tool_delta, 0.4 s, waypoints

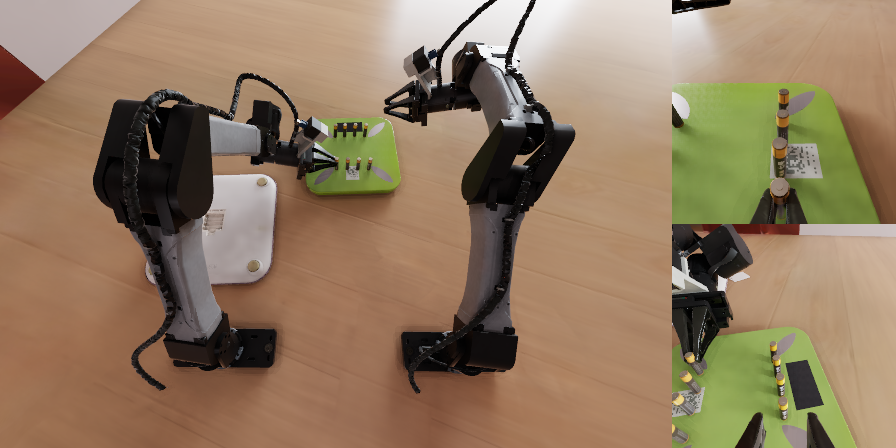R 129 423 488, -94 30 15, 16 1 99, 28. L -11 497 378, 95 30 2, 3 -2 -100, 9. Camera 556, 0 92 38, 100 0 0

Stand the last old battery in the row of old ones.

R500500500500500500501 L503500499500500501519
